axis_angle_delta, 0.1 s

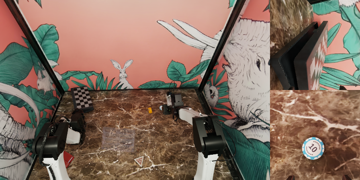R 508 -242 63, 64 15 -75, 13 -99 -8, 55. L 482 374 80, 89 39 -25, 30 -8 95, 48. Camera -91 -18 893, 69 0 -73, -2 -100 -2

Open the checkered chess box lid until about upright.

right position: 0.0 0.0 0.0; gripper: 5.4
left position: 0.0 0.1 -1.7; rotation: -0.24 0.93 -0.28 1.8; gripper: 4.8
